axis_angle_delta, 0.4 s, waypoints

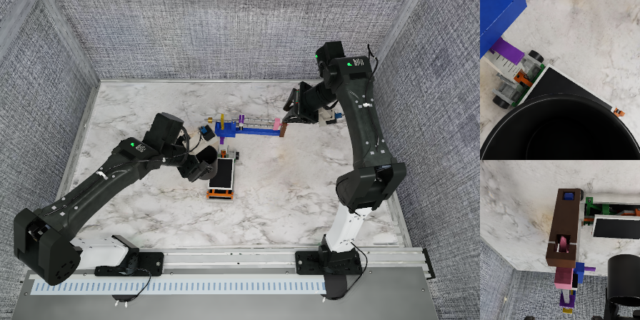R 362 -166 280, 17 53 -83, -98 13 -12, 35. L 265 77 190, 33 -57 -75, -86 -50 1, 77. Camera -144 -15 923, 48 -2 -87, -1 -100 2

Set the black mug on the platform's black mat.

right position: 0.0 0.0 0.0; rotation: 0.76 -0.65 -0.08 0.1; gripper: 3.4
left position: 0.4 -4.2 0.2; rotation: -0.62 -0.53 -0.58 6.1; gripper: 3.6
